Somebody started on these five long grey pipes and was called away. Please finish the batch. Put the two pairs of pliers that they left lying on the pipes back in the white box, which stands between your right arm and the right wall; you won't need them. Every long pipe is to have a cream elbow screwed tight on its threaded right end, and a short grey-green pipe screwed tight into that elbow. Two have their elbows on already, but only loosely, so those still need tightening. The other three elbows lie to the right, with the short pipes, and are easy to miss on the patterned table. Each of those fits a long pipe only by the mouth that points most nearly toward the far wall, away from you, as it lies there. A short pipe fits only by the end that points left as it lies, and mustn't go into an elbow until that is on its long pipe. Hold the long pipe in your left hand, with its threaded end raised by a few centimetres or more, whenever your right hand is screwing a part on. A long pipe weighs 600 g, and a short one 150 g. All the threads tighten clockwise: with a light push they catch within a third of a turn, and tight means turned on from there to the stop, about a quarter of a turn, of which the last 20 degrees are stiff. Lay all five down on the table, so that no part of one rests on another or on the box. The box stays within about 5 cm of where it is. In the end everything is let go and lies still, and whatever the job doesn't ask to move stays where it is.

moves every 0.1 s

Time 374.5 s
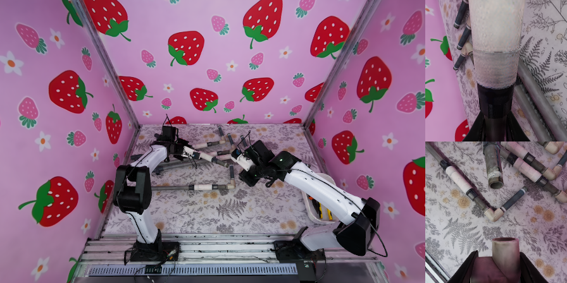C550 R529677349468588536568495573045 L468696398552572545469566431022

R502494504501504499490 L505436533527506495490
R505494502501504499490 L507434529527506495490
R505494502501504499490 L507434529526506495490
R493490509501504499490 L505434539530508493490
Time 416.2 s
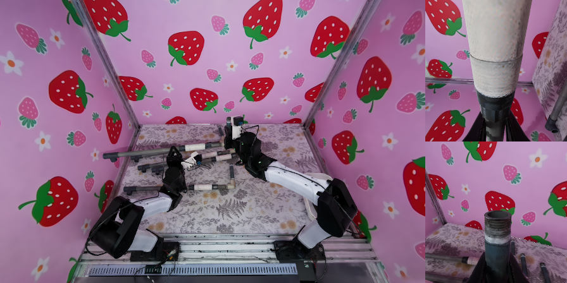C550 R513646393469508595595507531021 L450667379475494597498600506022

R520512505495539497490 L514503480499499505490
R521511503496540497490 L516503481499499505490
R520508500497539498490 L516502480499500504490
R519504498498538498490 L516501481500500503490
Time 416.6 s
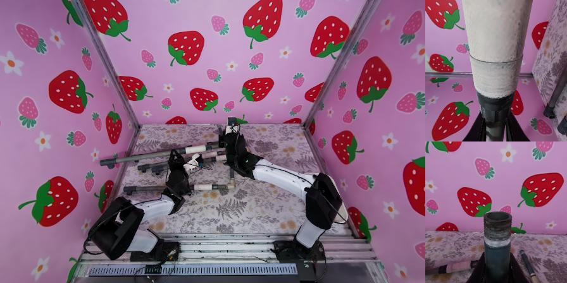C550 R514648395500512599600502499021 L451667375467494594495600504022

R518502496499537498490 L517501481500501503490
R517501494500536499490 L517501481500501502490
R517502493501536499490 L518503482500501502490
R514503498494527496490 L517504487500504502490
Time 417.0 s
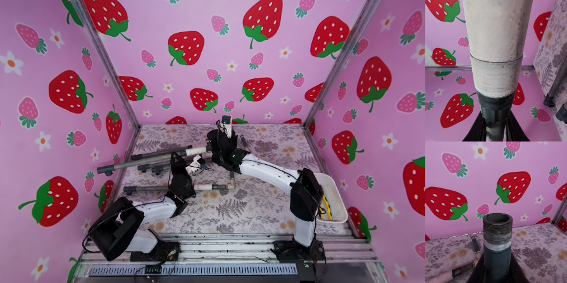C550 R516649396527514595596496473020 L452665370461494592493600504022

R509504503488518494490 L515505492500506501490
R509505501489511496490 L516506496500508501490
R511507496493507497490 L518508498499510501490
R513510494497506498540 L519510498499511502490
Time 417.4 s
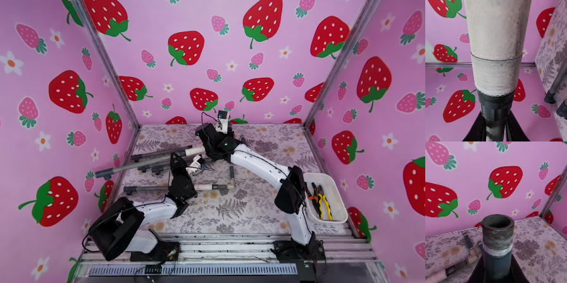C550 R515648397539522590592491463023 L452664368458493591493600505021

R510509496498504498540 L517510499499510502490
R508506497499503497535 L514508500499509501490
R507505497498503496506 L507508502498505503490
R505505498498502496500 L502508502497502503490
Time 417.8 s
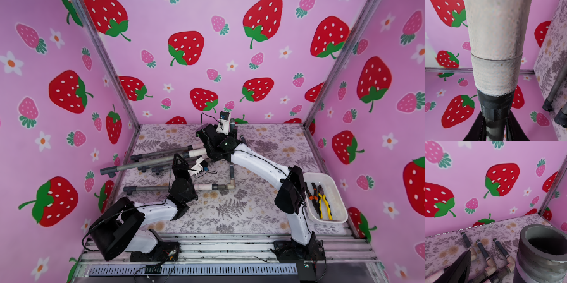C550 R517649396541522589591491460062 L456665368465492593495600507021

R504503498499501496500 L501507502497501503490
R502501500 L500506502497500503490
L500505502497500503490
R496498492 L500505501497500503490
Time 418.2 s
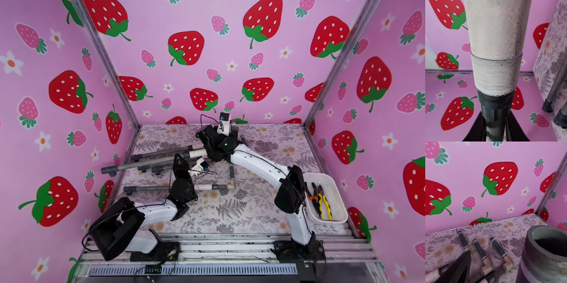C550 R518650396542522588591489460062 L456665368466492594495600507021

R493495486 L500504501498500503490
R491494482 L500503501498499503490
R489493480 L499503500498499503490
R488493481 L498503500498498502490
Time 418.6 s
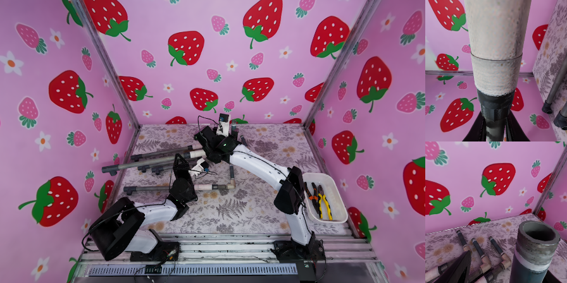C550 R517648393543522588590488459062 L457666368467492594495600506021

R490496483 L499503500498498502490
R491498485 L499502500498499502490
R491498486 L498502500
R491497486 L498501500
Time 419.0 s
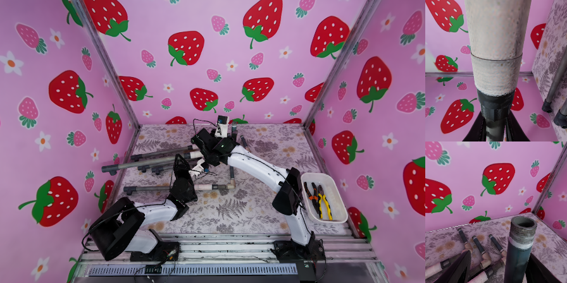C550 R515648390543522588590488459062 L457667368468493594493600505021

R491497487
R493497489 L499498499
R495497492 L499498499
R498498495 L498496499502499497490
